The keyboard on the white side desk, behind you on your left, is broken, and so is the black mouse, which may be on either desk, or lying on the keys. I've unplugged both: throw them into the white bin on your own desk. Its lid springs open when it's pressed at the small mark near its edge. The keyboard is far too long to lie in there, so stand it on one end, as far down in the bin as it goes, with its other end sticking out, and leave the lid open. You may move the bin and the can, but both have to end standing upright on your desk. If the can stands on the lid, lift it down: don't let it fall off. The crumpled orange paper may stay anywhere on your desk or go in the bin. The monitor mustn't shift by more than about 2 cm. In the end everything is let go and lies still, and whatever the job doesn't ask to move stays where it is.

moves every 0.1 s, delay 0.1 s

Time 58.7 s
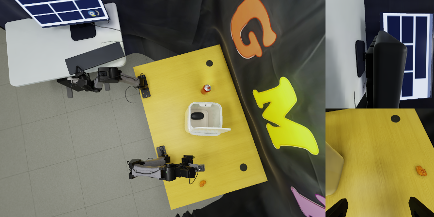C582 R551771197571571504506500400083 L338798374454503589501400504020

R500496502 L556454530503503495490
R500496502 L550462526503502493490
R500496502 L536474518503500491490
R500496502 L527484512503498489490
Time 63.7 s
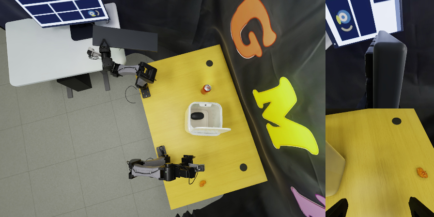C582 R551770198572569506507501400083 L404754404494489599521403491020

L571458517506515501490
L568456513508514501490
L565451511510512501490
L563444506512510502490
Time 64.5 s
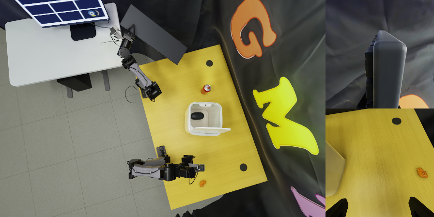C582 R551770198572569506507501400083 L455730412543476587523410463020

L556440488519505502490
L553438481520504501490
L551437477521502501490
L547437473521501500490
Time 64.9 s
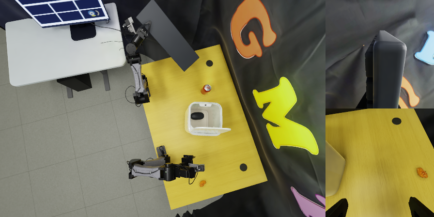C582 R551770198572569506507501400083 L482716408565466568513417445020

L544437469521499499490
L539439466520497498490
L534440462519496497490
L525438455519494495490
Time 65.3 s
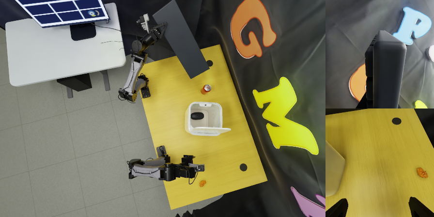C582 R551770198572569506507501400083 L508699394579455543498429429020

L518438452518493494490
L507436447518491493490
L499434446517491492490
L492436448516489492490
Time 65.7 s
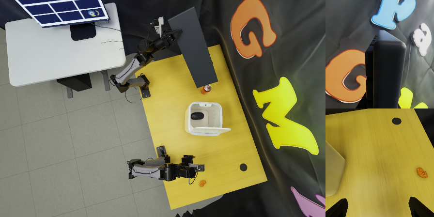C582 R551770198572569506507501400083 L524689378584453528489436424020

L488438450514489491490
L486443451513489493490
L485445452511489493490
L485447450512489495490
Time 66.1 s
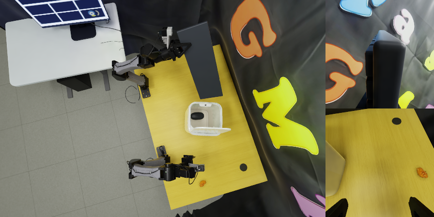C582 R551770198572569506507501400083 L533677353586451514481445419020

L485449448512489495490
L484453448512489496490
L484458449512488497490
L482464459511488496490
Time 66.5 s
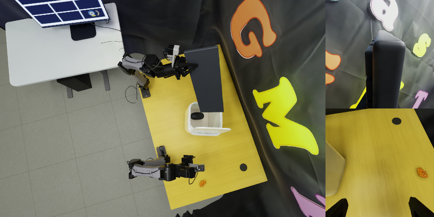C582 R551770198572569506507501400083 L539668321589454502479456413020

L481467468510489496490
L479468485508489494490
L477465497505491492490
L475465512502493490490
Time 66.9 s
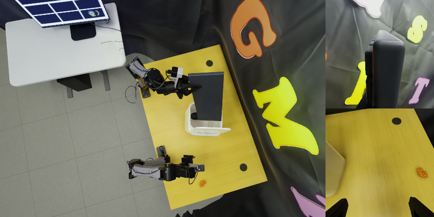C582 R551770198572569506507501400083 L541668300592460499485467407020

L474464522499494489490
L474464525498496488490
L474464524497498488490
L474464521497499487490
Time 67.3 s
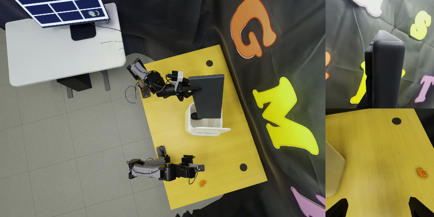C582 R551770198572569506507501400083 L541668299592461502490470405020

L474464520497500487490
L474464520497500487490
L474464520497500487490
L475465520497500488490
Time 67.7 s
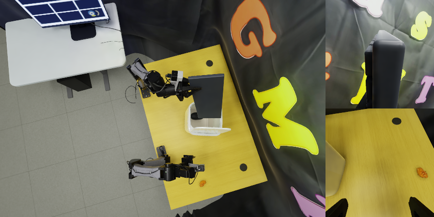C582 R551770198572569506507501400083 L541668299592461503491470405020

L475465520497500488490
L475465520497500488490
L475465519497500488490
L475465519497500488490
L477468517497500488490
L480473513498501490490
L482477511499501491490
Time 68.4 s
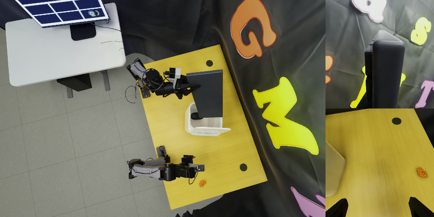C582 R551770198572569506507501400083 L539665302591458505490468406020

L482477511499501491490
L482477511499501491490
L482477511499501491490
L482478511499501491490
L482478511500501491490
L483479510499501492490
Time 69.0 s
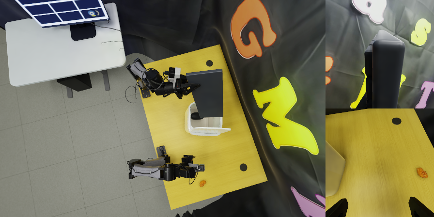C582 R551770198572569506507501400083 L539664302590457505491468406020

L484481509500502493490
L484481509500502493490
L485481509500502493490
L485481509500502493490
L485481509500502493490
L485482509500502493490
L485482509500502493490
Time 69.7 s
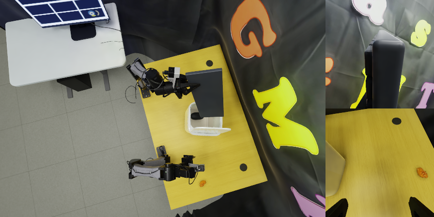C582 R551770198572569506507501400083 L538664302590457506491468406020

L486483508499502494490
L486483508499502494490
L486483508499502494490
L487485507500502494490
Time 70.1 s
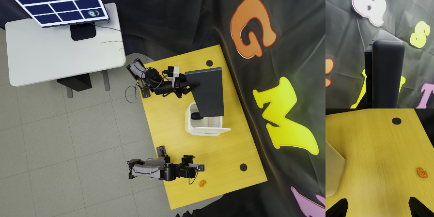C582 R551770198572569506507501400083 L538663303590456506490468406020

L488487505500502495490
L489487505500502495490
L489487505500502495490
L489487505500502495490
L489487505500502495490
L488487505500502495490
L489488505500502495490
L491490505499501496490
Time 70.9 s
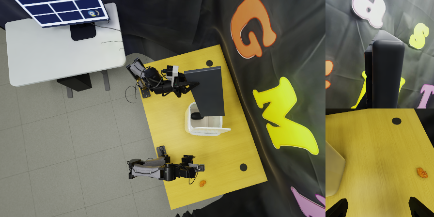C582 R551770198572569506507501400083 L537662303589455505490469406020

L492492505499501497490
L492493505499501497490
L492493505499501497490
L492493505499501497490
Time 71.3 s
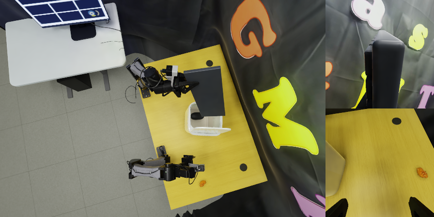C582 R551770198572569506507501400083 L536661303588454505489469406020

L493494504
L493494504
L493494504
L493495504
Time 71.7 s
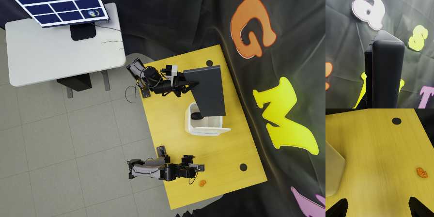C582 R551770198572569506507501400083 L536660303588453505489468406020

L493495504
L500505502501501501490
L508515501501500505490
L516527499502500509490
L524539495503500513490
L523537494504500512490
L528540493504499513490
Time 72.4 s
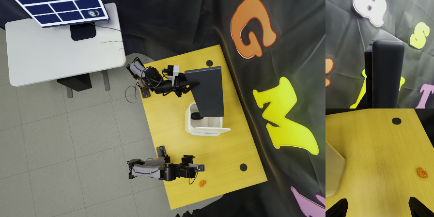C582 R551770198572569506507501400083 L539664303590457505490468406020

L531542495503499513490
L524533498502499510490
L526538495502499510490
L528542492502500511490
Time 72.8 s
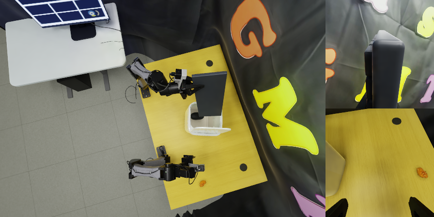C582 R551770198572569506507501400083 L545673303593465506494469405020

L529542492501500510490
L528545491501500511490
L527548489501499511490
L527550487501499511490
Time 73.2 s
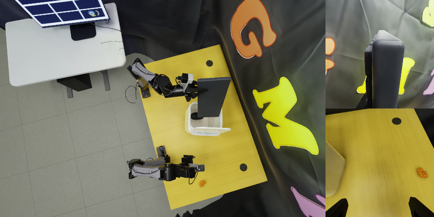C582 R551770198572569506507501400083 L552682300596471505496471405020

L527554487502499511490
L527554488501498510490
L526553490501497509490
L523550491499497507490
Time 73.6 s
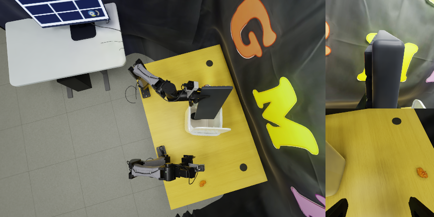C582 R551770198572569506507501400083 L557694296598480503497473404020

L521549492498496505490
L520547492497496504490
L515547492497496503490
L510547493497496501490
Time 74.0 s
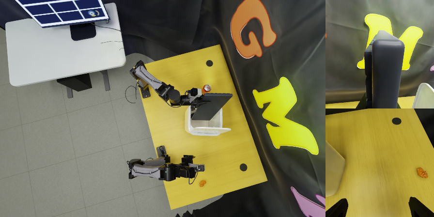C582 R551770198572569506507501400083 L562708292599487502499477403020

L506547494497495500490
L502546496497495499490
L497541498496495498490
L496530503495494497490
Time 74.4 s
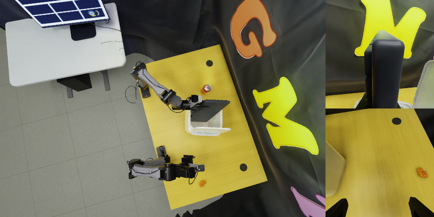C582 R551770198572569506507501400083 L565727287600492499498480402020

L496525508495493496490
L497520512495492496490
L497514514495491496490
L498515514496491498490
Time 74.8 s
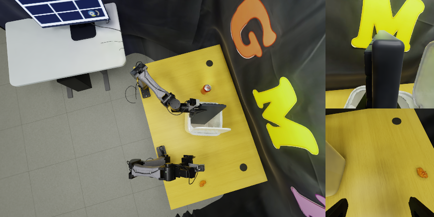C582 R551770198572569506507501400083 L564737284600491498496479402020

L498515513497491498490
L498518512498492499490
L499519511499492500490
L499518511499492500490
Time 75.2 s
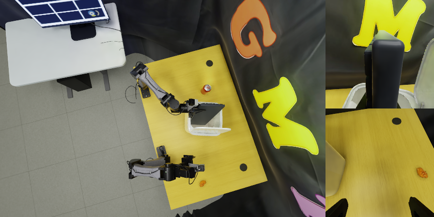C582 R551770198572569506507501400083 L564739285599489499496477403020

L500516511499492500490
L500516510499492500490
L501518510500492501490
L501520509500492501490
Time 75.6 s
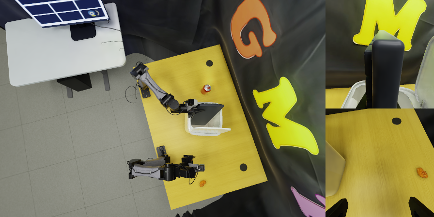C582 R551770198572569506507501400083 L563742285599489499496477403020

L501520509500492501490
L502518509501492502490
L502516509501492502490
L502515509501492502490
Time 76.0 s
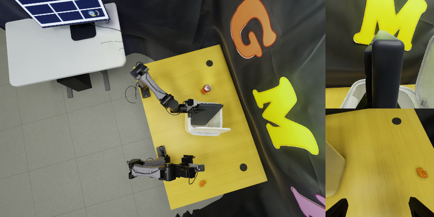C582 R551770198572569506507501400083 L563743285599488499496476403020

L502515509501492502490
L502515509501492502490
L502515509501492502490
L502515508501492502490
L502514508501493502490
L501510507501495502490
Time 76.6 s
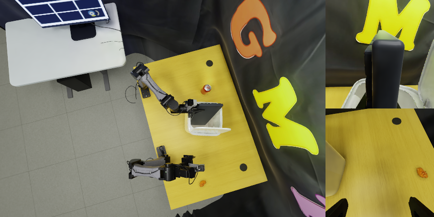C582 R551770198572569506507501400083 L563745286599488502499476403020

L500505506500496501490
L500503506500496500490
L500503506500497500490
L500504505500497500490
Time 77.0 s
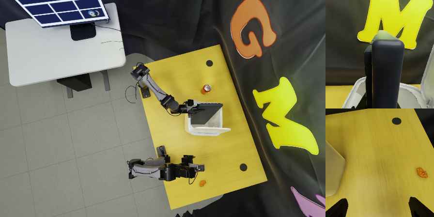C582 R551770198572569506507501400083 L563746286599489503501477403020

L500505505500497501490
L500505505500497501490
L500505505500497501490
L500505505501497501490
L500505505501497501490
L500505505501497501490
L500505505500497501490
L500510505500497501490
L500514504500497501490
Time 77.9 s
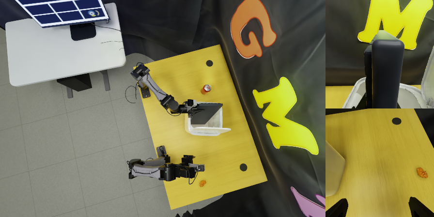C582 R551770198572569506507501400083 L563746286599489504501477403020

L500512505500497501514
L501511505500498502510
L502509506501498502525
L503515507504499506516
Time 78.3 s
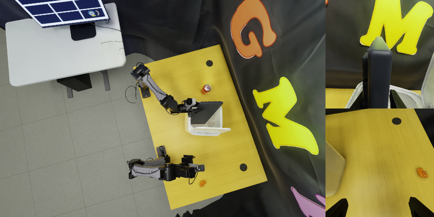C582 R551770198572569506507501400083 L563744288599484506501472404033

L504518509506499507528
L504518510507499508519
L503517510507500508530
L503518510508500509521
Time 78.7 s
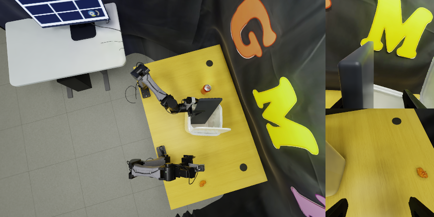C582 R551770198572569506507501400083 L562742289598482507501470405069

L493519506508501509511
L484521502509500510500
L472523499510500511500
L464522497511499512500
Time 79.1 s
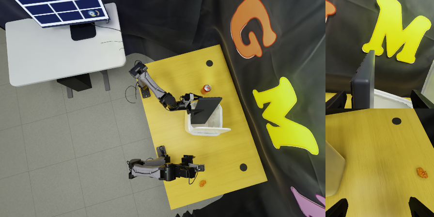C582 R551770198572569506507501400083 L559738292598479507499467406084

L467525499512498512500
L468526503514495513500
L470530503516494513500
L470531501518494513500
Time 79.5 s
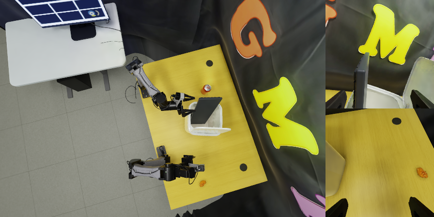C582 R551770198572569506507501400083 L545733290597478504495461408084

L483533501519494513500
L487531503519494512500
L489531502519494512500
L486530499519495511500
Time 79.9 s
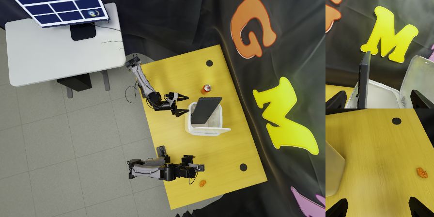C582 R551770198572569506507501400083 L537732291598480505497461408084

L488529499518495511500
L491530500519495510500
L494529500518495509500
L495528500518496509500
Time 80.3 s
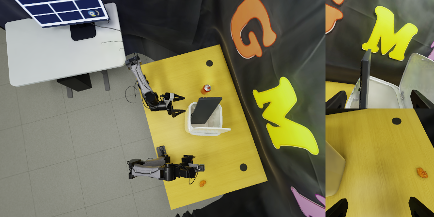C582 R551770198572569506507501400083 L531732290598482505498462407084

L495525499517496508500
L494524499517497508500
L495525499517497508500
L498526499517497508500
